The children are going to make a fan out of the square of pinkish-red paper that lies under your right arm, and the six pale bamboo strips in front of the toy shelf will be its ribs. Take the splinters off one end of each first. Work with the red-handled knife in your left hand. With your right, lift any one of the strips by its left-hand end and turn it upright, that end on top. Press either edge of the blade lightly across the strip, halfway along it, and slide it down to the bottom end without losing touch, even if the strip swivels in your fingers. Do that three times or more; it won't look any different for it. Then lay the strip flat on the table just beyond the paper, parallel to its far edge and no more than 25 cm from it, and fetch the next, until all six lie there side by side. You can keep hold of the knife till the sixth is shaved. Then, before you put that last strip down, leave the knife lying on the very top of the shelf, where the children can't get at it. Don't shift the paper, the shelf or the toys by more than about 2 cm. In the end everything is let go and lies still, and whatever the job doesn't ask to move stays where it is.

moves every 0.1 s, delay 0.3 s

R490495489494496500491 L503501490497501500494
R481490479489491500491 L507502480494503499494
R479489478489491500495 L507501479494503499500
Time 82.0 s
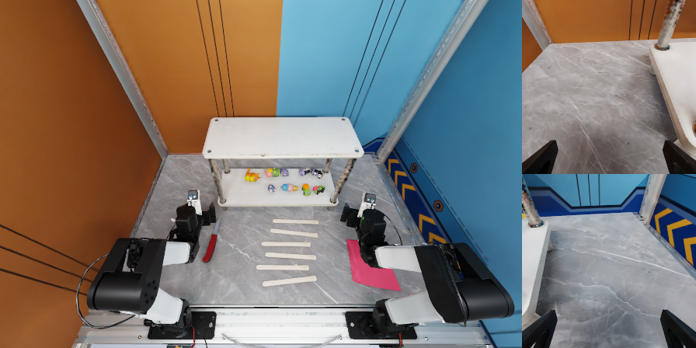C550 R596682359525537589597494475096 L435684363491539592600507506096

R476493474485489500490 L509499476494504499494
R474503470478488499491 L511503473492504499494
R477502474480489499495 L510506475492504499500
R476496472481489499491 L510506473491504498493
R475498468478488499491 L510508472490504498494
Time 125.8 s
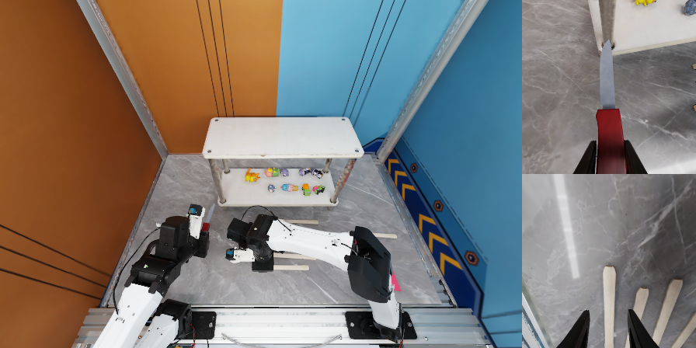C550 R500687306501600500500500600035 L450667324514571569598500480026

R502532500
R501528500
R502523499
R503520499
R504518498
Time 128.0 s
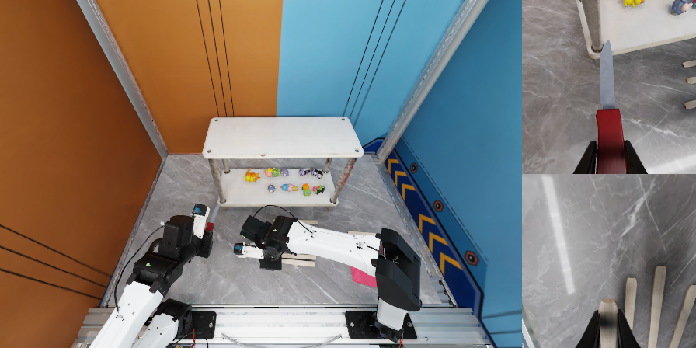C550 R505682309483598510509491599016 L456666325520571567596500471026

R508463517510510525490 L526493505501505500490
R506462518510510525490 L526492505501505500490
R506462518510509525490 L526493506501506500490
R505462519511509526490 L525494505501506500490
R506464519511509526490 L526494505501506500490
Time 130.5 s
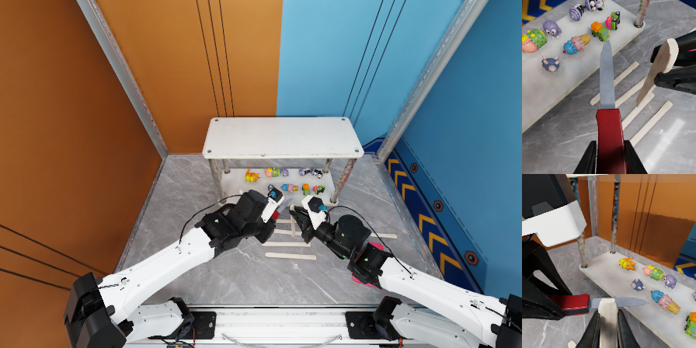C550 R522645335431514571571497570016 L507655331550571549570500429026

R508486504506504508490 L504504498499503501490
R507488502505503507490 L502505498499503501490
R507490501505502505490 L501504498
R507493501504502504490 L501505498
R507494501503502503490 L501504499
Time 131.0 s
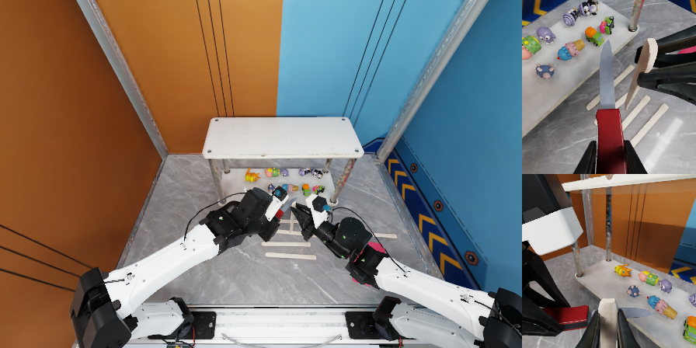C550 R523643336432507573573499568016 L510654331551571548568500427026

R505494501503502503490 L500504499
R503493500503501503490 L500504499
R502494499502501502490 L500503499
R501496499 L499502500
R501498500 L499502500
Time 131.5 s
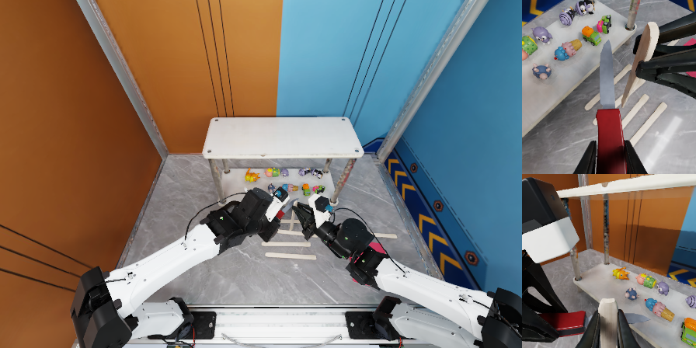C550 R525642337433503575575500567016 L510655330552571547567500426026

L499502500
hold
hold
hold
hold
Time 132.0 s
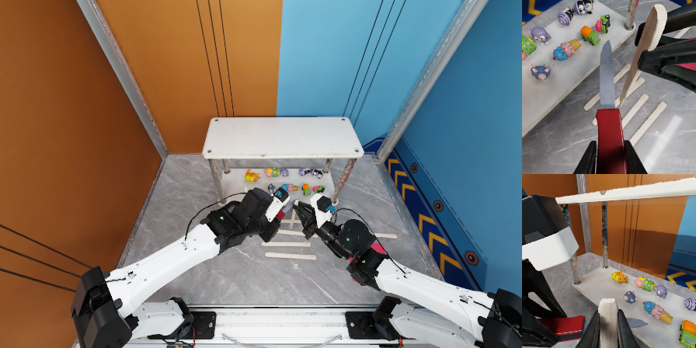C550 R525641337434502575575500566016 L511655330552571546566500425026

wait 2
L502506496
L505510492500502501490
L508509489500503501490
L510506487500504500490
L508517491
L506531494500502499490
L506543493
R499497499 L506533493
R499496499 L508531494500503499490
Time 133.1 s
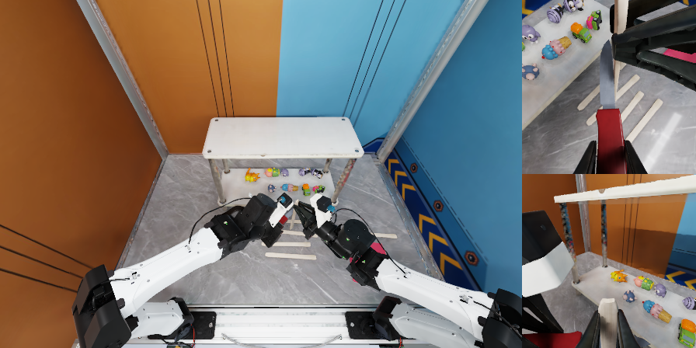C550 R525642337434503575576500566016 L513661327553571545564501423026

R499496499 L510529495501503497490
R500496500 L511537493501504497490
R500496500 L509531493500504498490
R500496500 L510529493501504497490
R499497499 L511528495502503496490
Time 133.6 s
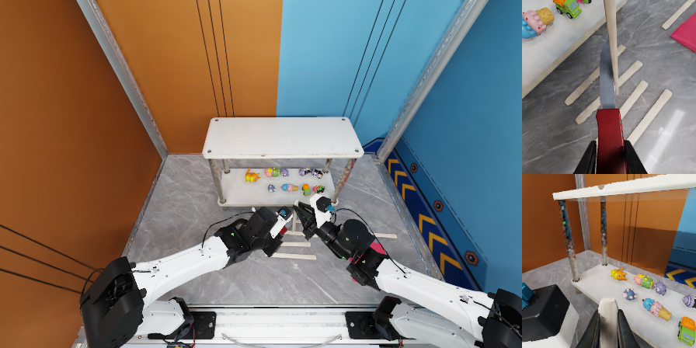C550 R525643337435503576576500565016 L514677325553573543562501422026

R499497499 L512536494502504497490
L509529494501503498490
L499503506502499497490
R500502501 L491476520503494495490
R500503501 L491470521503494495490
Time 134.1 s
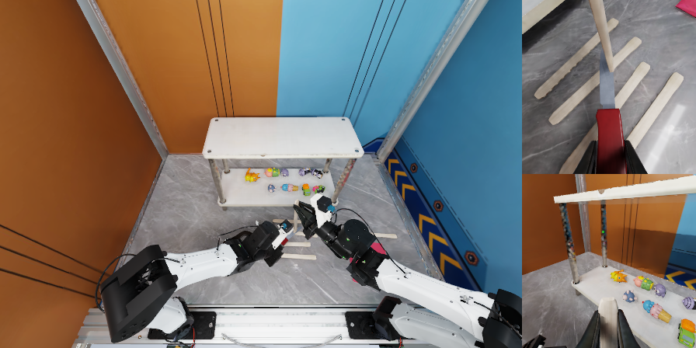C550 R525641337435501576576500565016 L515693321553575539559500419026

R499500500500499500490 L492460518503495497490
R499498500501499501490 L495453512502497498490
R500495500 L495448508
R500496501502500501490 L493459506
R500495501502500502490 L492463502
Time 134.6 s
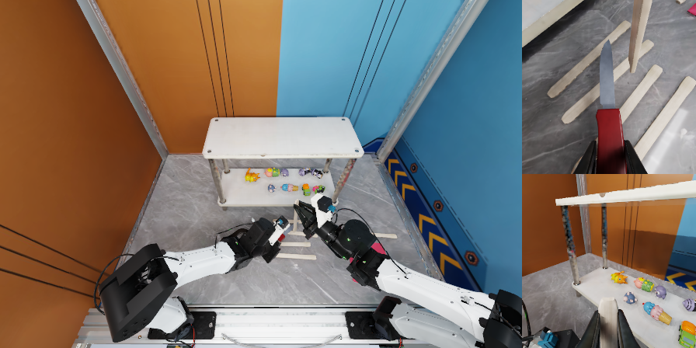C550 R525641337434501575575500566016 L514685327554572544563500422026

R501493501503501502490 L491465499498499503490
R501493501503501502490 L491457499498499502490
R501496501 L493461500
R501496501502501501490 L493460499
R501496501502501501490 L492461496
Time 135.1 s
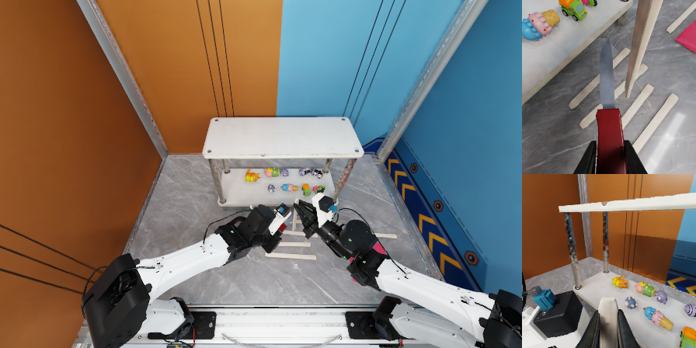C550 R525638336434497575575500566016 L513670329554572545564500423026

R501495501502500502490 L493454496499498502490
R501496501 L494462496
R501498501 L498476490499500501490
L500492484498502502490
R501501502 L502511484498503502490
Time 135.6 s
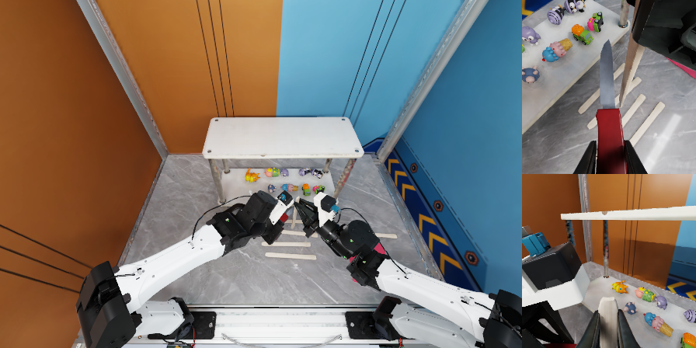C550 R525636336434493574575500567016 L514654330555570546564500423026

R501502502 L502523489
R501502502 L502537490
R500501501 L502531490
L506527492500503498490
L510526494502503496490
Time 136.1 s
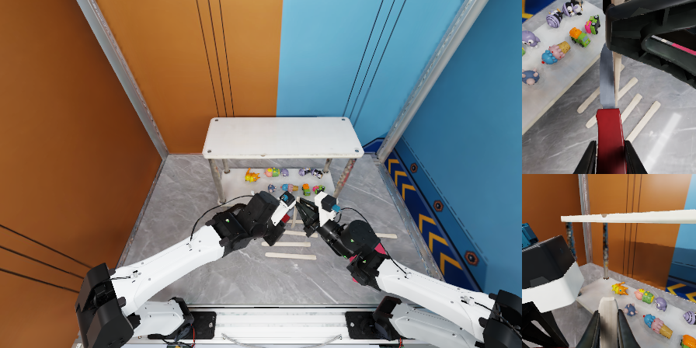C550 R525636337434493575575500566016 L514660327553573544563501422026

L511537492501504497490
L509531492500503498490
L510530493500503497490
L511529495501503496490
L512536494501504496490
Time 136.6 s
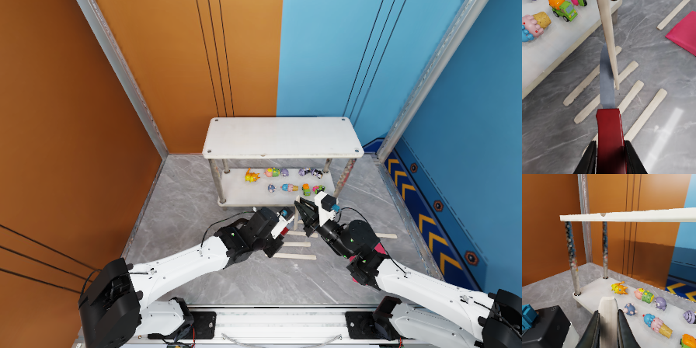C550 R525636337434493575575500566016 L514675323553574541561501421026

L510529494501503497490
L500502506502498497490
L492476520503494496490
L491470521503493495490
R500499500500500500490 L491458519503494496490
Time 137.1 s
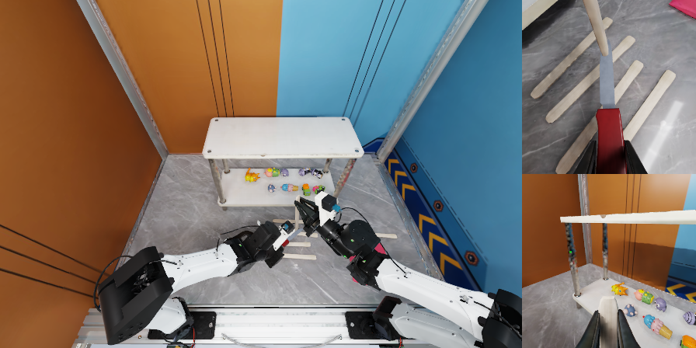C550 R525636337434492575575500566016 L516689320554575538558500419026

R500497499501501501490 L494451512502497497490
R500495499502500501490 L494447509
R501494500 L493459506
R501493500502500502490 L492463501
R501492499503501502490 L491464497498499503490
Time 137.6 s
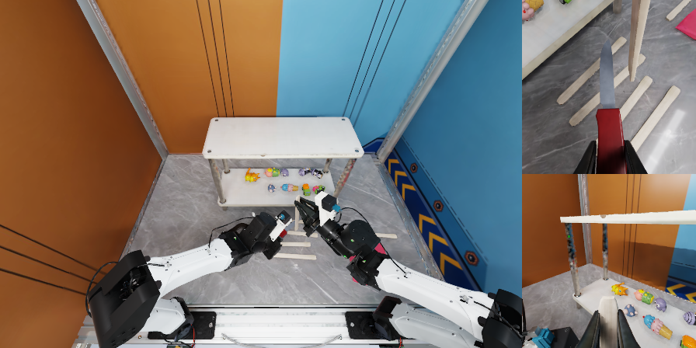C550 R525635337434492575575500566016 L514675327555571544563500422026

R501490499504501503490 L492455498
R501492499503501502490 L493460500
R501492499503500502490 L492460498
R501493499503500502490 L490462496
R501492499503500502490 L492455496499498502490
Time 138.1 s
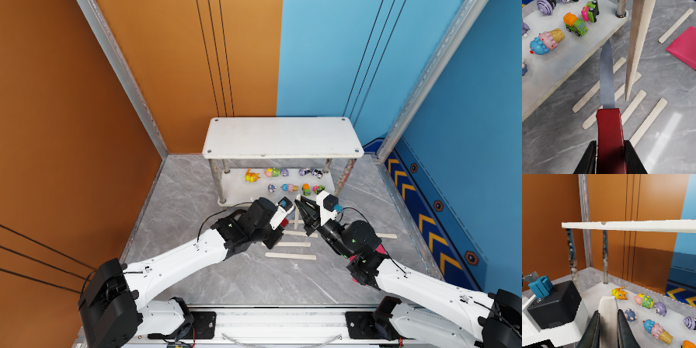C550 R525633337434488574575500566016 L515660329555571545563500422026

R501494499502501502490 L493462497
R501496500 L497479491499500501490
R501498500 L500496484498502502490
L501513484498502502490
L502525488500502501490
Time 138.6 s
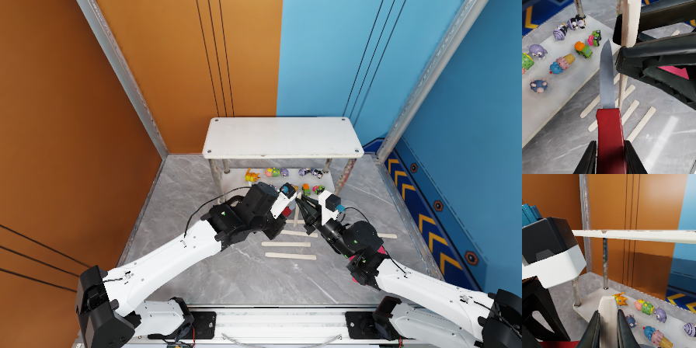C550 R526631336434485574575500566016 L515647329555570545563500422026

L502539488
L502531490
L505525492500503498490
L510523495502503495490
L511533492501504496490
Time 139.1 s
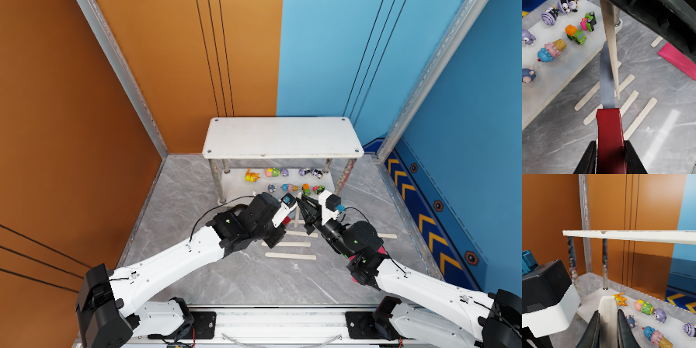C550 R526631337435485574575500566016 L514660324552575542562501421026

L509527492501503497490
L511527494501503497490
L512529494501503496490
L512538492501504497490
L510530493500503498490
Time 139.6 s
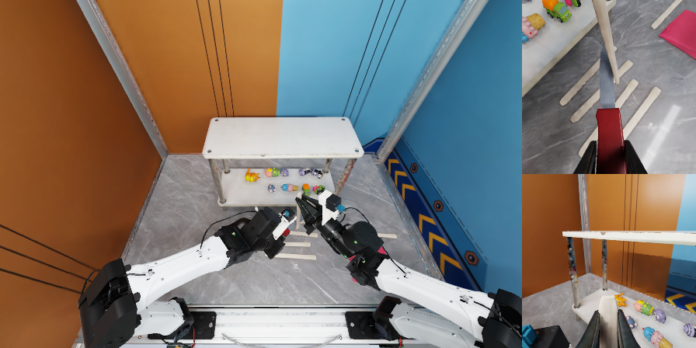C550 R526631337435485575576500566016 L516671322554573541560501420026

L500503506501499497490
L492476520503494495490
L490470521503493495490
R500499500501499500490 L491458519503494496490
R500497499 L494450512502497497490
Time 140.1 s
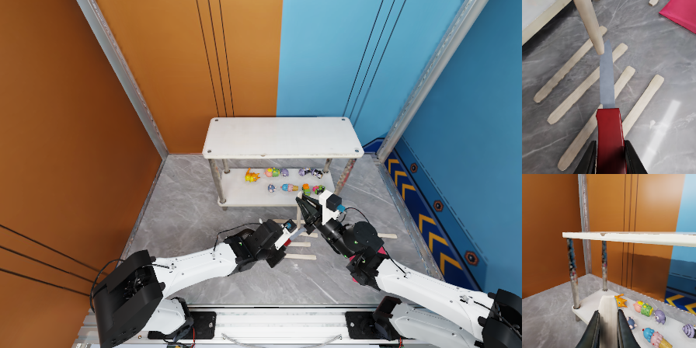C550 R526630336435484575576500566016 L516683321554575538558500418026

R501494499502500501490 L493445509
R501495500 L492458505
R501492499503500502490 L491462501
R501491499503500503490 L490464497498499503490
R502490498504500503490 L491455498
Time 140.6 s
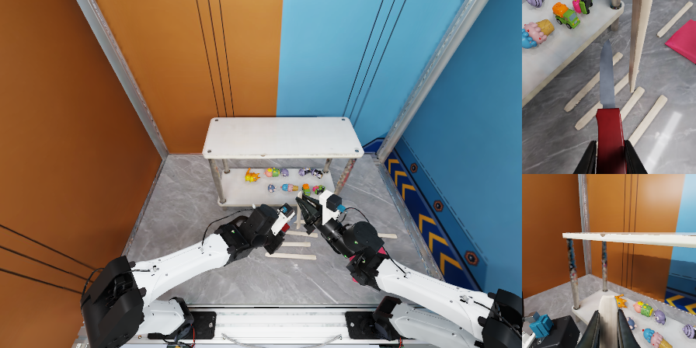C550 R526630336435483574576500566016 L515666328556570544562500422026

R501493499503500502490 L492462499
R501494499503500502490 L491462498
R501494499 L490463495499498502490
R501494499502499502490 L492454496
R501496499 L493463497
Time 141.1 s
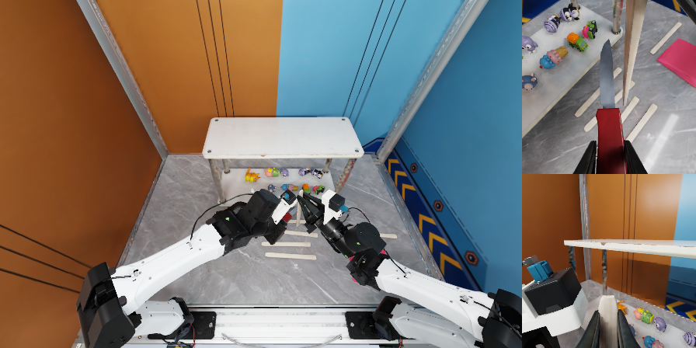C550 R526627336436478574575500566016 L515653328555571543562500422026

R501497499 L497482491499500502490
L501501484497502504490
L502519485497502503490
L503530489499502502490
L503544488498503501490
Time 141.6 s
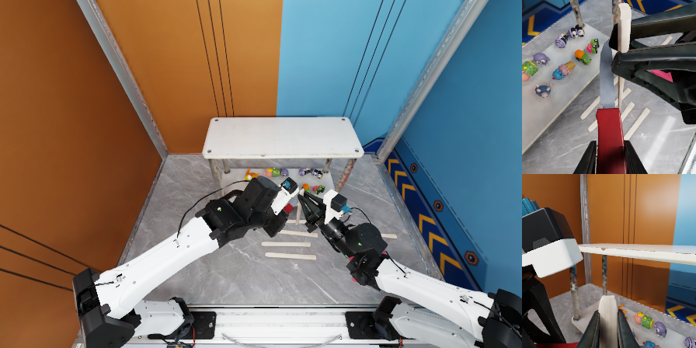C550 R526625336436476573575500566016 L516641327556570544561500421026

L503532489499503500490
L507523491501503497490
L511520493502504495490
L512529490502504495490
L510523490501504496490
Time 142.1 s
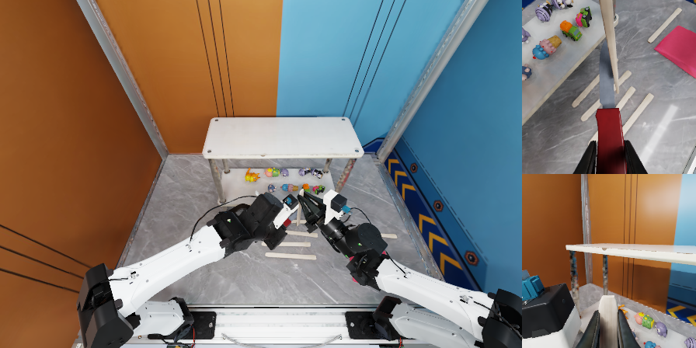C550 R526625335436476573575500566016 L515656324552575541561501421026

L511524490501505496490
R501498500 L512526490501505496490
R500498500 L513533489500506497490
R501497500 L512532488499506499490
R501497500 L506515495499503498490
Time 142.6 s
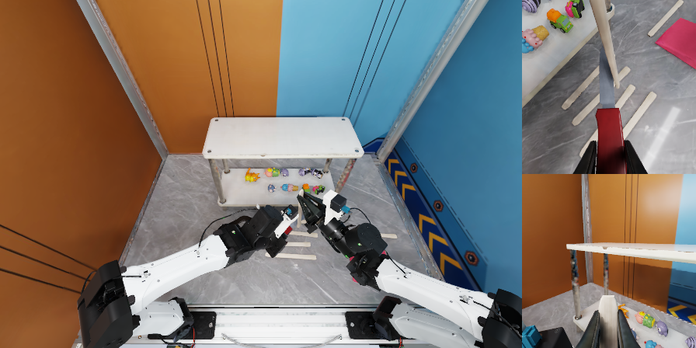C550 R526626335435477573575500566016 L517667322555572542559502420026

R500500501 L500496504501500497490
L497486510502497496490
R500502502 L495484511502497497490
R499502501 L495483510502497497490
R499502501 L495481509502497497490
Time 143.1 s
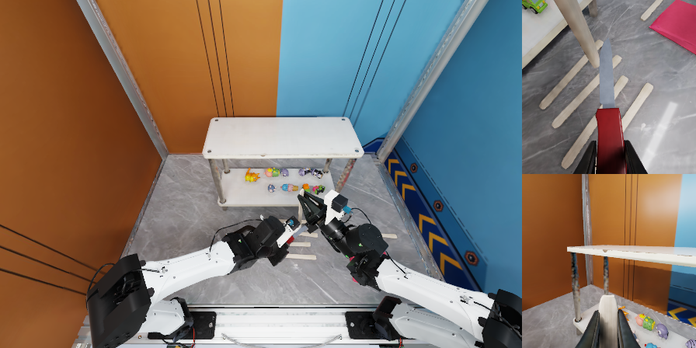C550 R526625335436475572575500566016 L519676319556574538556500417026

R499502501 L495479508502497498490
R499502501 L495478508502497498490
R499502501 L495479508502497498490
R499502501 L495483506502498498490
R499502501 L496485505502498498490
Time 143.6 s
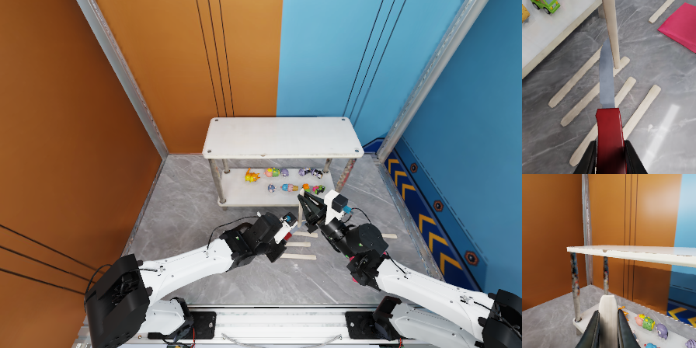C550 R526625335436475572575500566016 L517674322555573540558500419026

R499502501 L497486503
L498487503
L498487503
L498487503
L498488503
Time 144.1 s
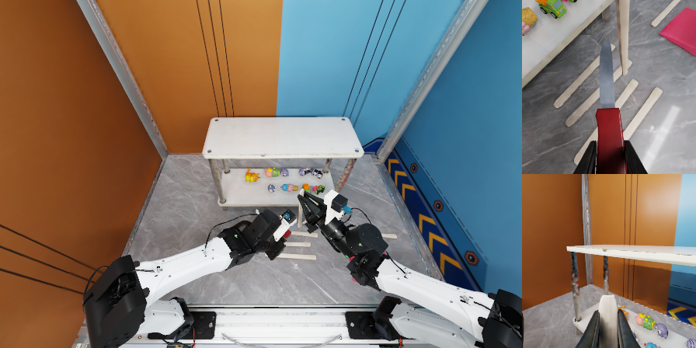C550 R526625335436476573575500566016 L516673323555573540559500419026

L499491503
L499496502
hold
hold
hold
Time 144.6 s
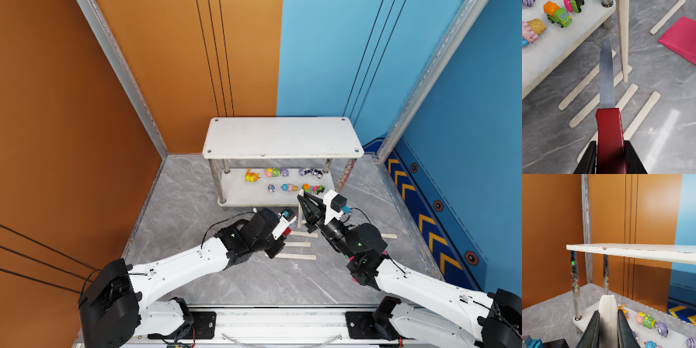C550 R526626335436476573575500566016 L516670323556571542560500420026

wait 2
R506504501499498496490 L486500500500496500490
R511510502496496492490 L470500500500491500490
R515514502495494488490 L457500499499487500490
R509511498496493491490 L463507497498489502490
R506515496495491489490 L462512496497489503490
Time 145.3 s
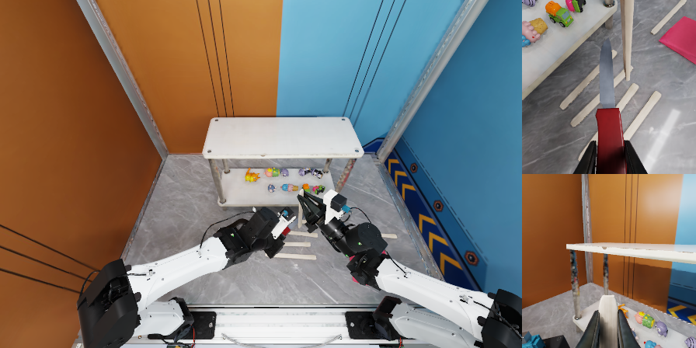C550 R528627337435479573575499566016 L514668324556570544562500421026

R506519496494490487490 L459516496496488504490
R511520497493490486490 L450516495496486504490
R507514496495492489490 L462512496497489503490
R505517494495490488490 L463512496497489503490
R507519494494489487490 L460515496496488503490
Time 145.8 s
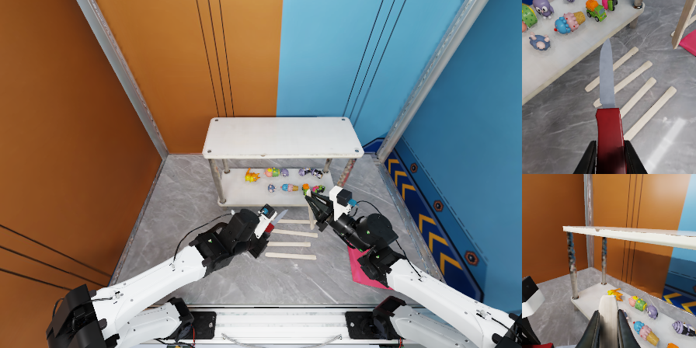C550 R535631339429492570571495570016 L498666324550569552573500432026

R511520496494489486490 L451517495496485504490
R508515494496491489490 L462515495496489503490
R505516492495490489490 L463514494496489503490
R507519492494489488490 L461516494495488503490
R512519495494489487490 L453517493495487503490
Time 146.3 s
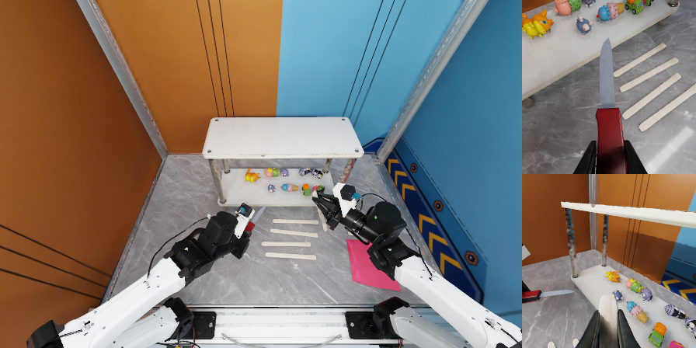C550 R540636340425507565565492576016 L483664324541568560583500444026

R509517495495491489490 L465516493495490503490
R507521493494490489490 L466516493495491503490
R508523492493489488490 L465518493495491503490
R512523494492489487490 L456517493495489503490
R509519494494491490490 L468516492495493503490
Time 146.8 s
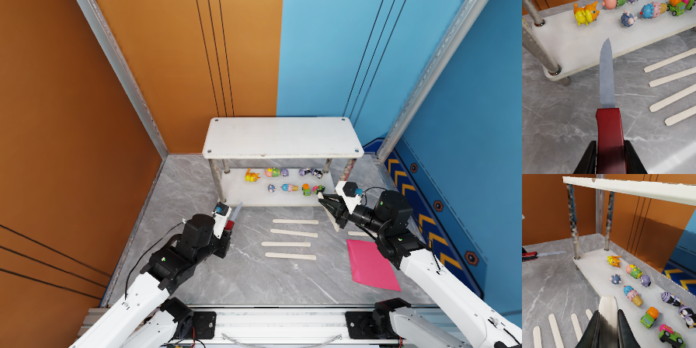C550 R545640340421521558557489581016 L469663324531568566591499458026

R511523491492488487490 L487516492494499502490
R515528491490486484490 L500518492494503502490
R522531494489485481490 L503517493495504501490
R523536490487484480490 L503516495495503501490
R523539484486483480490 L503516495495503501490
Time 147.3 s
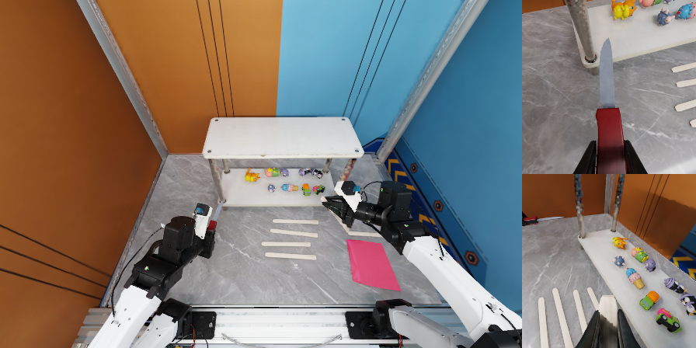C550 R551645343422538549548487587016 L456663324522568570595500470026

R524539482485483481490 L502515496495502501490
R526539482485483480490 L502512496496501501490
R528538483485483479490 L501508498
R530538483485484479490 L501504499
R532538483485484479490
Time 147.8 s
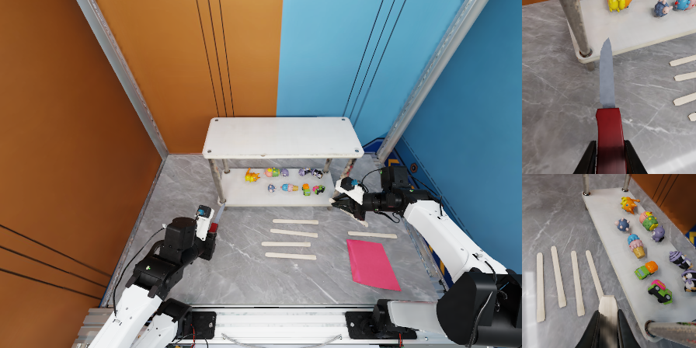C550 R562656346428562532532489594016 L457666323523570567595500468026

R533538483486487483490
R534537484487489486490
R534536485489491490490
R532535488491492494490
R530535490493494497490
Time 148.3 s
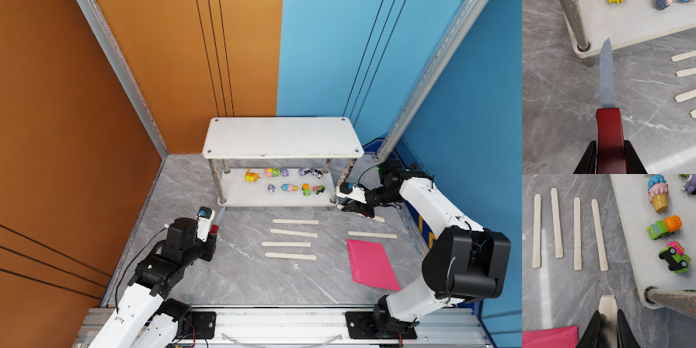C550 R575669347443581514516494598016 L457667322523571566595500468026

R529535491494495499490
R518525491496495500490
R510529491497496501490
R505535490497496502490
R505546489495497502490
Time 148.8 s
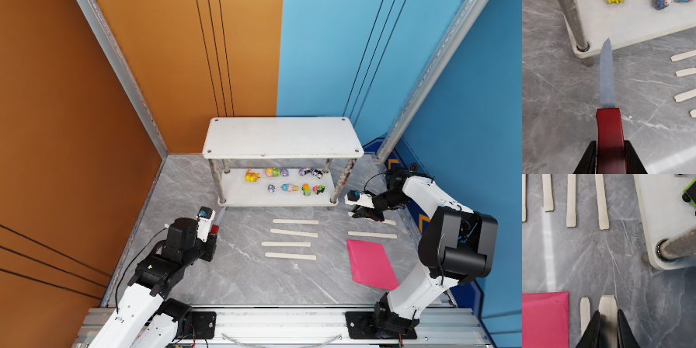C550 R589682348449585508513499599016 L457667322523571566595500468026

R501546487494497503490
R498540488495498502490
R495528488497498502490
R495522488497499502490
R495519488496499502514
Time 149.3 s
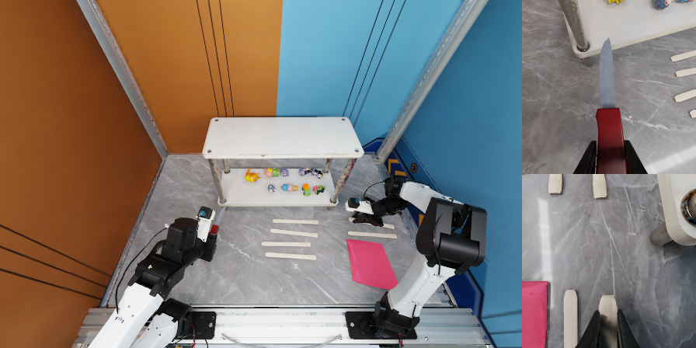C550 R591694349449586507511498599016 L457667322523571566595500468026

R495516488496499503511
R495514487495499503509
R494511484494499503500
R494509483493499503500
R493509482493499503500
